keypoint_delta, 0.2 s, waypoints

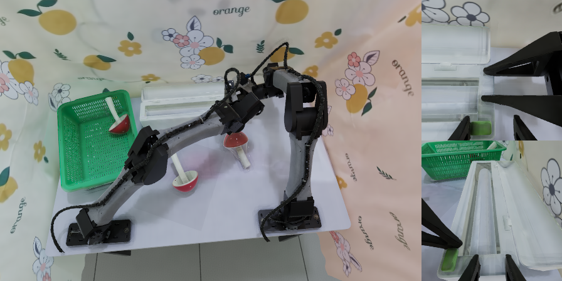R 69 779 574, -94 34 -4, -4 1 100, 29. L 70 775 529, -2 67 74, 99 -8 9, 46. Camera 868, 0 89 46, 100 0 0

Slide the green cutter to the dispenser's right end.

R499506500506511503506511494 L500497496495504497504501499
